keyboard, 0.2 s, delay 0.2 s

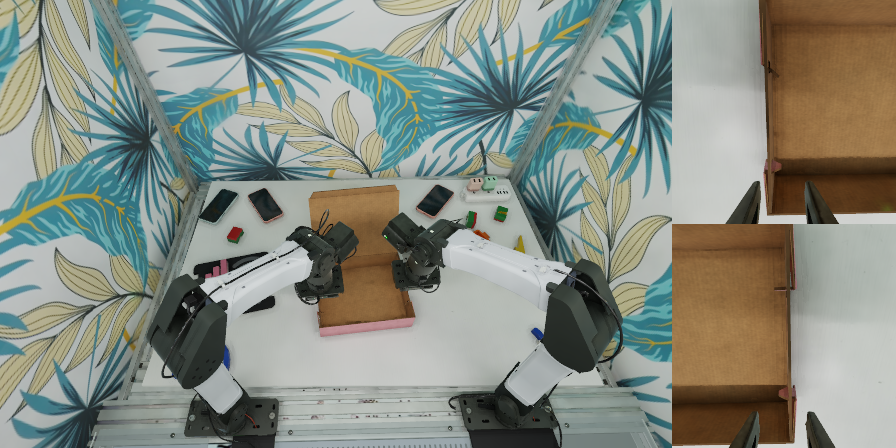R 171 747 401, -2 98 18, 100 0 9, 30. L -46 744 379, 0 98 18, 99 -2 12, 29. Camera 859, -1 78 62, 100 2 0

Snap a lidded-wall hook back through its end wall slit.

R> f1 s1
